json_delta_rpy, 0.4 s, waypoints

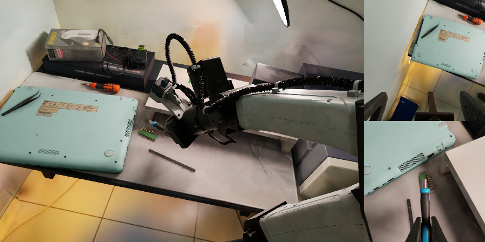R 292 -99 71, 45 42 -79, 68 -73 -1, 14. L 276 283 301, 45 3 -89, 2 -100 -2, 94. Camera -82 1 553, 62 -21 -75, -21 -97 10

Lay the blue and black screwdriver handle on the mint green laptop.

{"right": {"position": {"x": 47.2, "y": 153.7, "z": 13.4}, "rotation": {"roll": -0.4, "pitch": 0.5, "yaw": -0.1}, "grip": 0.08}, "left": {"position": {"x": -0.1, "y": -0.2, "z": 0.1}}}
